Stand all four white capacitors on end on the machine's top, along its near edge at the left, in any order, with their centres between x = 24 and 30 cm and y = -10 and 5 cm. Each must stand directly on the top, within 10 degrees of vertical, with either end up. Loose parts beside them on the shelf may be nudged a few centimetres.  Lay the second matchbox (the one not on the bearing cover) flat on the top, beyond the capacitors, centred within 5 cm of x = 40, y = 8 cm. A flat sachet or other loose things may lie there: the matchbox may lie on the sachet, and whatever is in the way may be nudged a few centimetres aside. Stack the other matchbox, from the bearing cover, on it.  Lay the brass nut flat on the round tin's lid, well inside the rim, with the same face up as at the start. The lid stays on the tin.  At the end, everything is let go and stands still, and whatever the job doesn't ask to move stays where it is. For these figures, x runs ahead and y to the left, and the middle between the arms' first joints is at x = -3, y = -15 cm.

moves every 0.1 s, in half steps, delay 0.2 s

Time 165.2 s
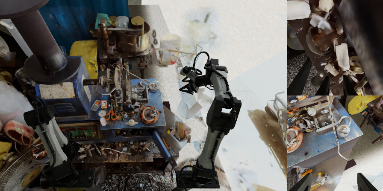C555 R551694409428564527535500594068 L387780337483596522541487590019

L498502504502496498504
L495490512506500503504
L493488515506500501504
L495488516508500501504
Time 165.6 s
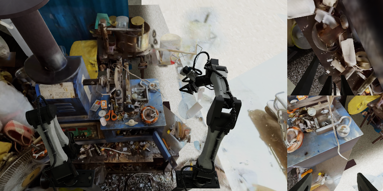C555 R551694409428564527535500594068 L388781335484597518541490591011

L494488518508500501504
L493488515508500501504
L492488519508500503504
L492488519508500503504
